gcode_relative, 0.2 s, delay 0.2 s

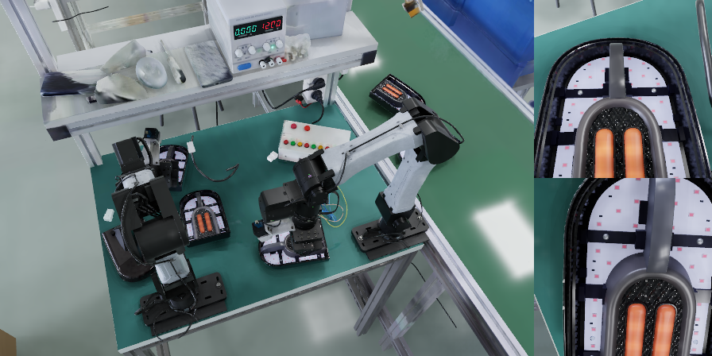R 14 -21 99, 0 3 -100, 99 -17 0, 78. L 345 248 84, 66 -32 -69, -42 -91 2, 79. Camera -425 224 1031, 55 -20 -81, -34 -94 0

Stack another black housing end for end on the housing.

T1 G91 G1 X-26.6 Y8.7 Z11.2 A0.1 B-0.9 C-0.7 S79.2
T2 G91 G1 X0.1 Y-1.0 Z0.2 A0.0 B-0.2 C0.1 S78.9
